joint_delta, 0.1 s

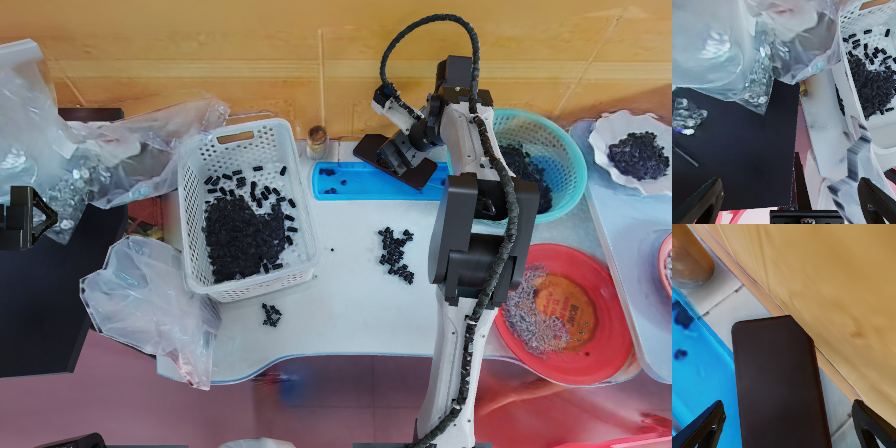R joints -6 141 120 -47 -25 -50, 564 -224 41, 39 38 -84, 74 -67 3, 93. L joints 12 77 98 -84 5 12, 273 272 297, 45 0 -89, -2 -100 -1, 93. Camera 40 -101 728, 46 0 -89, -1 -100 0

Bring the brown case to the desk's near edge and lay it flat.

R500507504507472484501
